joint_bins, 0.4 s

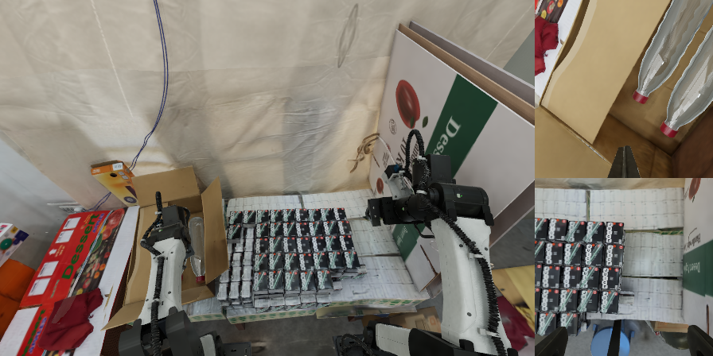R joints -13 77 99 -84 -7 -12, 277 -272 377, 48 1 -88, 2 -100 0, 94. L joints 15 79 61 -57 -24 -17, 252 371 207, 12 46 -88, 61 -74 -30, 0. Camera -50 59 916, 66 -2 -75, -5 -100 -2

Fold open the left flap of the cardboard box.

128 128 128 128 128 128 255 125 153 128 164 122 164 0
